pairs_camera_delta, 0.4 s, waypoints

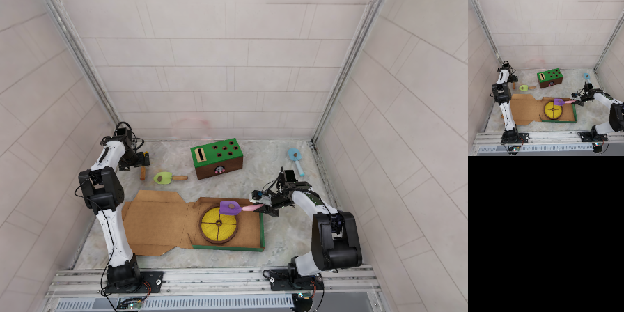R 97 224 852, -75 39 53, -2 80 -61, 25. L -493 55 1022, -8 44 89, -96 20 -19, 92. Camera 893, 1 -64 -77

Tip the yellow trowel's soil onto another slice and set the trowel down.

R: position x=-2 y=+4 z=+4 rotation rx=-2.3 ry=+5.6 rz=-3.2 grip=-25 | L: position x=+0 y=+0 z=+0 grip=+1
